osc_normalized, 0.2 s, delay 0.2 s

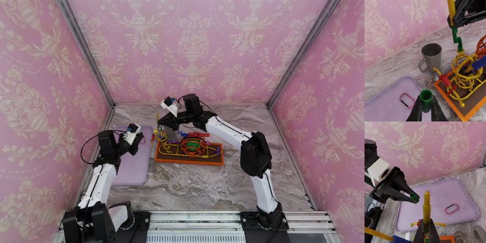R 378 164 258, -1 96 -28, 96 -7 -28, 6. L 332 267 202, 78 -50 -38, -59 -79 -17, 12. Camera -120 58 882, 63 0 -78, 0 -100 0

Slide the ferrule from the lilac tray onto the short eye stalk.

[-0.001, -0.003, -0.007, 0.000, 0.000, 0.000, 1.00, 0.000, 0.000, 0.000, 0.000, 0.000, 0.000, 1.00]
